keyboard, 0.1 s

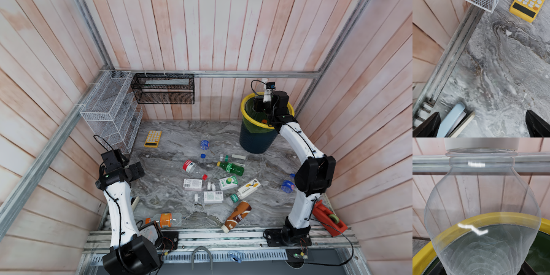R 293 570 714, -15 27 95, 99 5 15, 54. L -349 714 344, -24 85 48, 88 -2 47, 90. Camera 895, 1 78 62, 100 -1 0

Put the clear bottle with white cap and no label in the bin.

R> x40
